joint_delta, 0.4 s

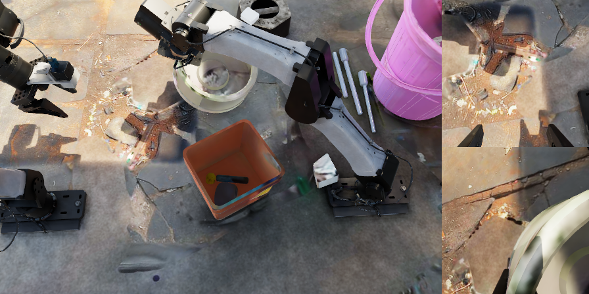R joints 59 142 142 -64 26 70, 361 51 136, 58 10 -81, -21 -94 -27, 13. L joints -3 77 67 -83 30 97, 194 303 173, -9 -50 -86, -99 17 0, 63. Camera -200 -17 781, 40 -3 -92, -5 -100 1

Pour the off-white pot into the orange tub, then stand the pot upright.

R496519493439543475487 L500500500500500500499
